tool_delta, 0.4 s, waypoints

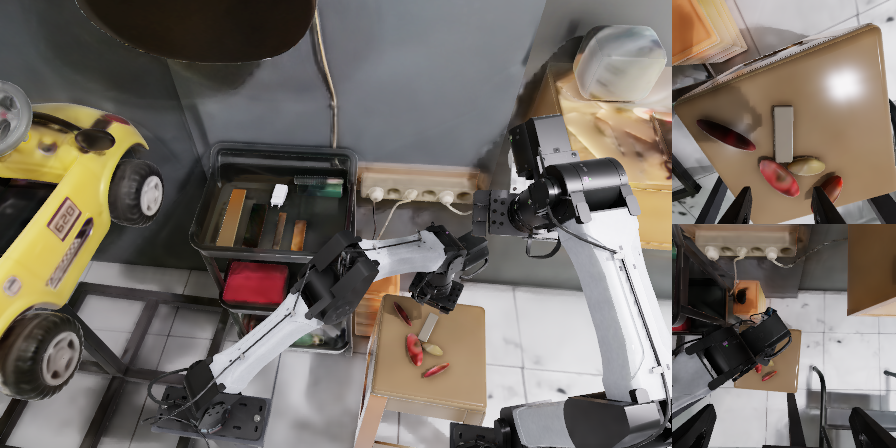R 257 603 455, 6 88 48, 99 0 -11, 95. L 190 977 507, 5 100 3, 87 -3 -50, 42. Camera 920, -3 79 61, 100 3 0

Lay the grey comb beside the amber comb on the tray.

R500500500 L496502519503499500501
